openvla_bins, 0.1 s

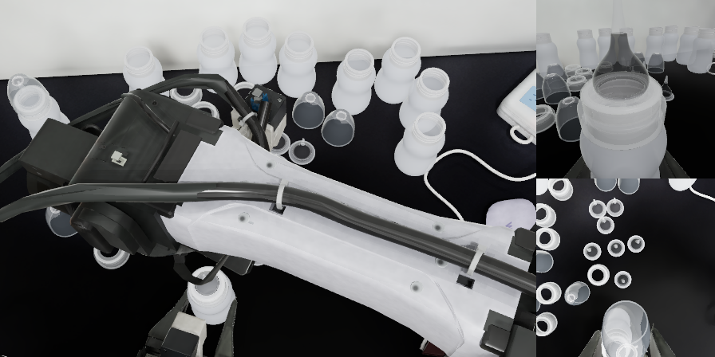R -29 35 591, 24 6 97, 87 42 -24, 34. L -67 144 703, 31 -84 44, 95 29 -11, 48. Camera 745, 0 -40 -92

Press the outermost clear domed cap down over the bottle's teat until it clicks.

121 136 126 128 124 120 61 128 128 128 128 128 128 100
